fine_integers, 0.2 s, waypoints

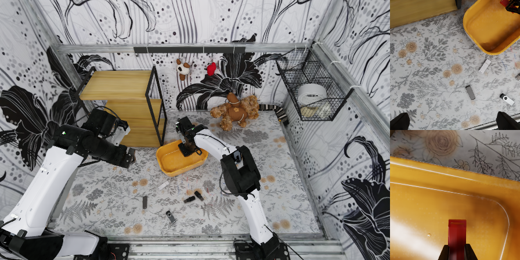R 433 -18 56, 31 19 -93, 55 -83 2, 15. L 269 210 269, 35 -11 -93, -30 -95 0, 92. Camera -111 -72 883, 63 2 -78, 0 -100 -3
43289,-1833,5579,-28732,-8690,-5480,1547,26915,20971,26939,30003,-4591,5626,9200

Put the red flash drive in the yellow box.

43405,-1569,1296,-28267,-9515,-5213,3448,26918,20962,26940,30021,-4531,5861,9200
